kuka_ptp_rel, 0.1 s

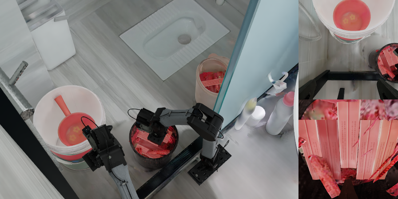R joints 22 97 51 -43 0 -1, 251 -121 202, 2 0 -100, 38 -93 1, 1. L joints -15 77 98 -84 -8 -14, 273 167 506, 49 1 -87, 1 -100 0, 92. Camera -224 349 1874, 35 -31 -89, -66 -75 0

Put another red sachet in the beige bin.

R: PTP_REL {A1 -0.23, A2 -0.07, A3 0.00, A4 0.00, A5 -0.24, A6 -0.22}
R: GRIP(1.7)
